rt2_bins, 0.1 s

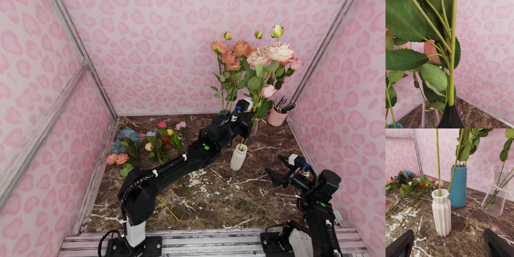R 251 -272 204, 78 61 -10, 62 -79 0, 89. L 360 -159 395, 61 -79 9, -79 -61 1, 0. Camera -96 71 876, 63 -1 -77, -3 -100 -1

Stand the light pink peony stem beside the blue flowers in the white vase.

0 128 128 128 128 128 128 7 128 128 122 129 129 128 255
